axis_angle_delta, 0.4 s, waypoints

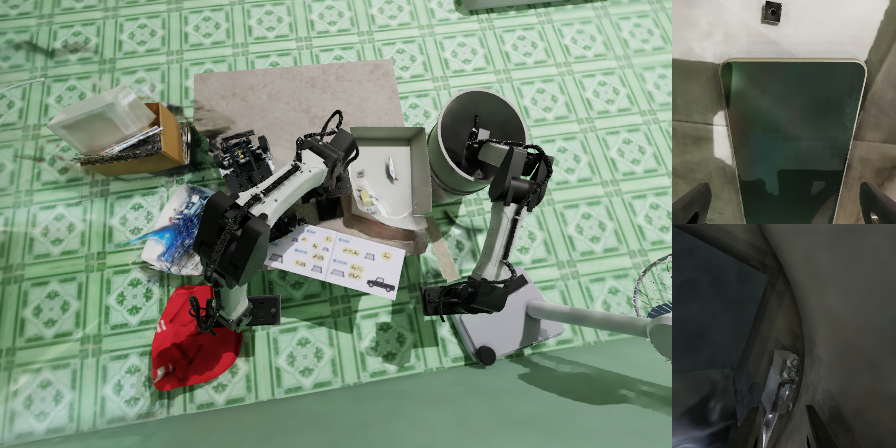R 450 -512 26, -3 -33 -94, -21 -92 33, 28. L 328 61 265, 3 0 -100, 17 -99 0, 94. Camera 89 51 962, 20 -2 -98, -5 -100 1

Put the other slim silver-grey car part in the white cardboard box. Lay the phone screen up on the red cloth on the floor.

right position: 0.0 0.2 -0.2; rotation: 0.72 -0.69 -0.03 1.1; gripper: 2.7
left position: 0.2 -0.4 -1.6; rotation: 0.42 0.90 0.09 0.2
